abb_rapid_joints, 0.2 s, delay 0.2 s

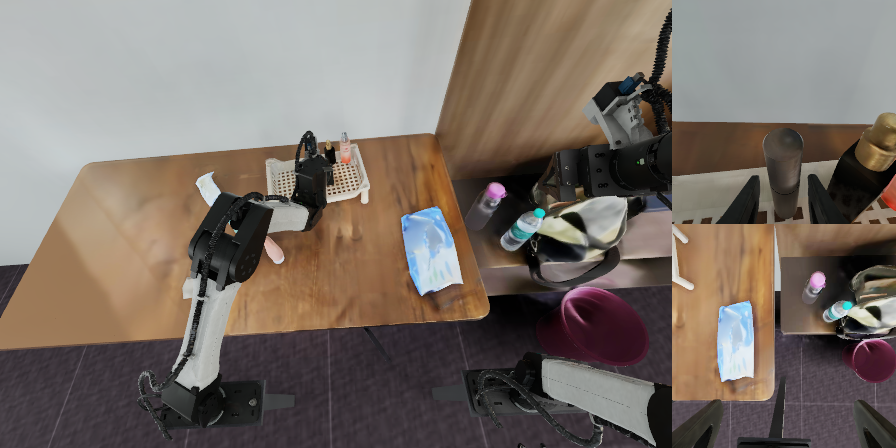R joints -12 76 98 -84 -6 -11, 272 -352 321, 48 1 -88, 0 -100 -1, 94. L joints -27 143 89 40 -29 -6, 605 91 71, 98 5 -21, 4 -100 -2, 34. Camera 0 1 700, 51 5 -86, -4 -100 -8
T_ROB_R: MoveAbsJ [-12.3,76.2,97.9,-83.9,-6.2,-10.6], vmax, fine, tool0;
T_ROB_R: g_MoveTo 94.0;
T_ROB_L: MoveAbsJ [-27.4,143.3,88.9,40.4,-29.2,-5.8], vmax, fine, tool0;
T_ROB_L: g_MoveTo 34.5;

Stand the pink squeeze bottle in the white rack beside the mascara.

T_ROB_L: MoveAbsJ [-27.1,120.9,74.3,33.5,-27.6,-5.8], vmax, fine, tool0;
T_ROB_L: g_MoveTo 35.4;
